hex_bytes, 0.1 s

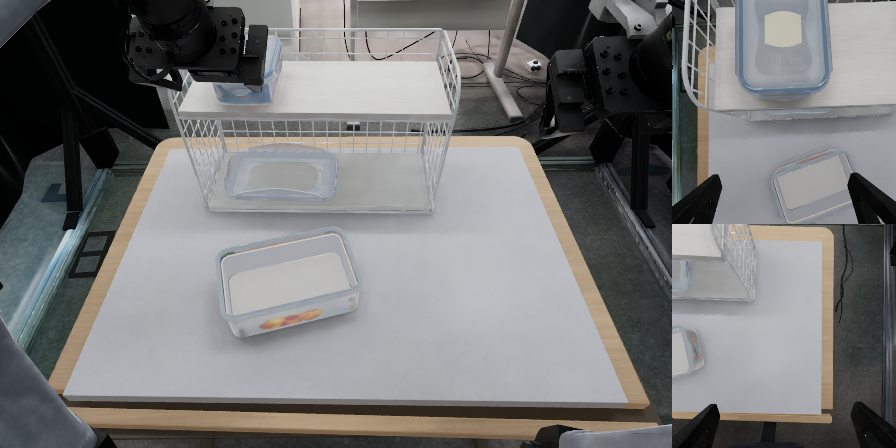R 248 251 343, 0 89 46, 100 -1 2, 95. L -143 268 457, 3 86 51, 100 0 -6, 93. Camera 556, -1 75 66, 100 1 0

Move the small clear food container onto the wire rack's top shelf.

8008008008008008000008027FE8077FE80A809000
